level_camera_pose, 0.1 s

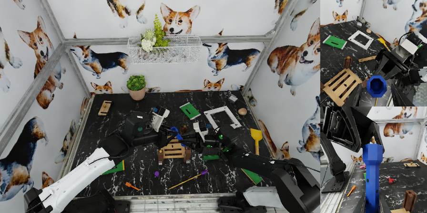R 83 646 356, -100 -3 5, 5 7 100, 18. L 38 581 356, 80 41 43, 58 -38 -72, 44. Camera 891, -1 76 64, 100 1 0
R521662339400497505505507600018 L510645339580541543558462428044

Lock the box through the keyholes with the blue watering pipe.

R521662339400497505505507600000 L512647340580542543559461429044
